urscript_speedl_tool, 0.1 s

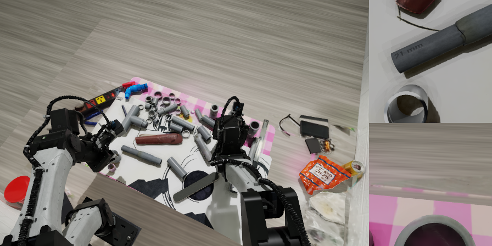R 167 744 389, 25 53 81, 96 -1 -29, 65. L -234 707 260, 30 91 29, 69 0 -72, 43. Camera 813, 0 89 46, 100 0 0

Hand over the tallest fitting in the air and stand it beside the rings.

speedl(in_tool([0.000, 0.000, 0.000, 0.00, 0.00, 0.00]), a=5) # right
rq_move(81) # right
speedl(in_tool([0.176, 0.022, 0.075, -0.30, 1.08, 0.32]), a=5) # left
rq_move(110) # left
